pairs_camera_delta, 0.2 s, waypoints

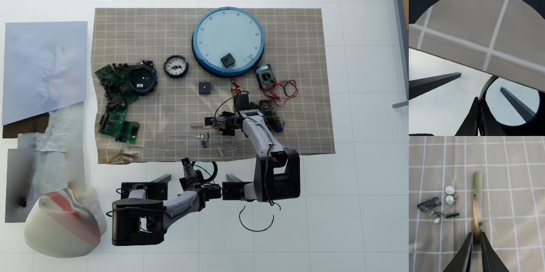R 58 -45 820, -55 8 83, 1 -99 10, 16. L -66 177 854, -17 -28 95, 94 -32 7, 6. Camera 823, 0 -11 -99

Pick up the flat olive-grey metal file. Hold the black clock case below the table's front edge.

R: position x=+5 y=+15 z=+0 rotation rx=+1.6 ry=+3.5 rz=-0.3 grip=-16 | L: rotation rx=-0.1 ry=+0.0 rz=+0.0 grip=-6
